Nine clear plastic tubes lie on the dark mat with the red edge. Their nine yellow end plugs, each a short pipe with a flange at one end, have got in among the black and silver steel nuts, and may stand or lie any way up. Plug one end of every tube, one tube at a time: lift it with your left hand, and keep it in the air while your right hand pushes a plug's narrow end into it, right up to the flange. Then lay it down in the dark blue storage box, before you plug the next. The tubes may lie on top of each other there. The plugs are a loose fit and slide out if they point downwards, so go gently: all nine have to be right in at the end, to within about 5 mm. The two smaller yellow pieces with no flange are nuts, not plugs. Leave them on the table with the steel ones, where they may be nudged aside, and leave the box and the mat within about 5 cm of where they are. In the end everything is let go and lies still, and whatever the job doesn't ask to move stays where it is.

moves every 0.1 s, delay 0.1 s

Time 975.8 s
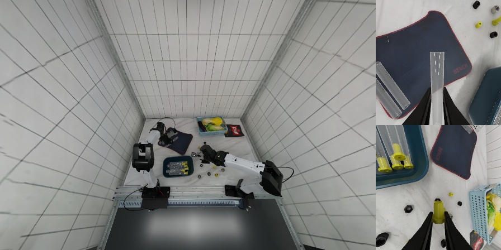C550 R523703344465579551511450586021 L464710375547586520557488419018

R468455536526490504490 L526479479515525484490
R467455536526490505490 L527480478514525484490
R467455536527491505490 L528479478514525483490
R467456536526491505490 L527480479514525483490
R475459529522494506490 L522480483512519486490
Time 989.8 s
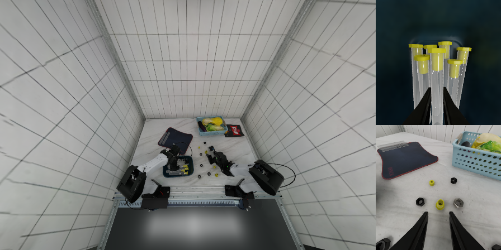C550 R543719354459551575586496550039 L479722323527596502511499401018

R507498501501504504500
R507498500500503503500
R507499500500503503500
R506498500500503502500
R503496500
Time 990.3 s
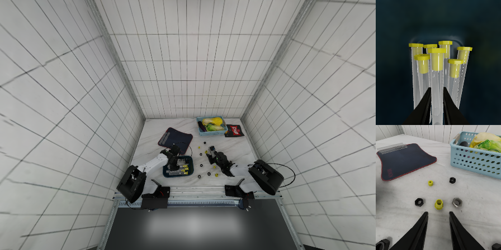C550 R544720354459551576587498549039 L479722323527596502511499401018

R501495501
R501496501
hold
hold
hold
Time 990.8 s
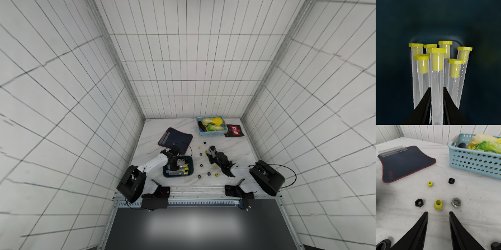C550 R544719354459549577588499548039 L479722323527596502511499401018

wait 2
R498507503
R496514506
R495520508
R494519509
R494508509
